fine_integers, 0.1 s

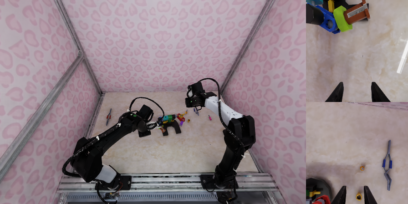R 466 -191 161, 54 9 -83, 15 -99 -1, 25. L 265 112 134, 27 -20 -94, -95 -20 -23, 41. Camera -133 67 872, 66 0 -75, -1 -100 -1
46565,-19078,16108,-29504,-2135,-8853,2540,26513,11228,13398,-23580,19773,-5311,4139

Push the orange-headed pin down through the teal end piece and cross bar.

47272,-20215,12857,-30651,-1694,-5318,2482,26815,11234,13958,-23509,19571,-5691,4141
